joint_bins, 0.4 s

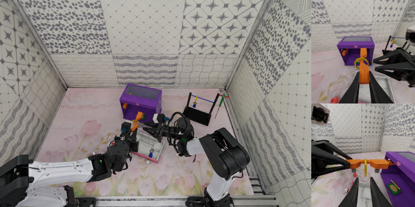R joints 26 99 33 66 -49 -2, 306 -17 188, 26 97 -1, 97 -26 0, 25. L joints -64 77 34 25 -47 -12, 271 39 209, 94 -26 -22, -27 -96 0, 21. Camera -117 -56 884, 63 -1 -78, -1 -100 1

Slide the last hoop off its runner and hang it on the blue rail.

135 132 136 123 134 126 69 128 128 128 128 128 128 0
